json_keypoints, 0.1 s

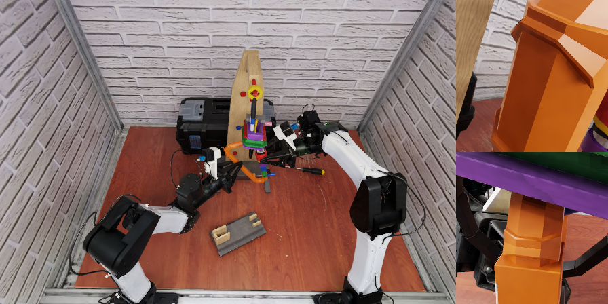R 373 -48 266, -18 97 -15, 98 18 -1, 36. L 369 30 226, 67 -74 12, -71 -58 39, 16. Camera -116 65 887, 63 -1 -78, 1 -100 1
{"right": {"points": [393.9, -164.8, 284.5, 345.3, -53.1, 266.4, 400.1, -43.2, 265.7]}, "left": {"points": [289.2, 118.7, 211.4, 356.3, 19.9, 232.9, 381.9, 40.8, 218.8]}}

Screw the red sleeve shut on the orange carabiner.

{"right": {"points": [393.4, -167.0, 282.2, 346.1, -54.7, 266.6, 398.0, -45.4, 265.2]}, "left": {"points": [290.4, 119.9, 212.0, 364.6, 26.8, 230.1, 379.5, 39.5, 221.7]}}
